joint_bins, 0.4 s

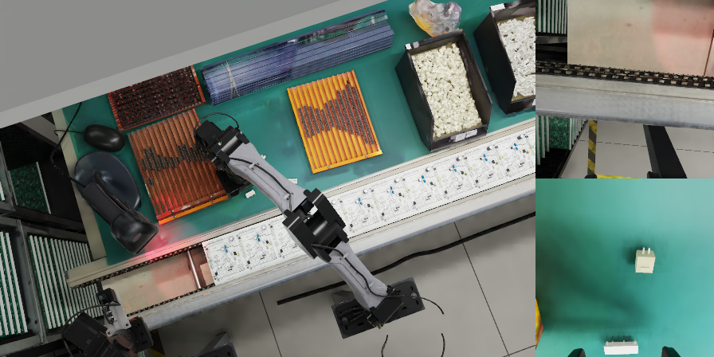R joints 27 142 124 -82 -1 17, 385 -28 33, -18 -5 -98, 16 -99 2, 47. L joints 36 58 42 -65 5 30, 142 320 104, 17 2 -99, 10 -100 0, 30. Camera 149 -5 1337, 18 -6 -98, -33 -94 0

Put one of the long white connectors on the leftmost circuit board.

127 141 142 119 126 125 133 128 128 128 128 128 128 83
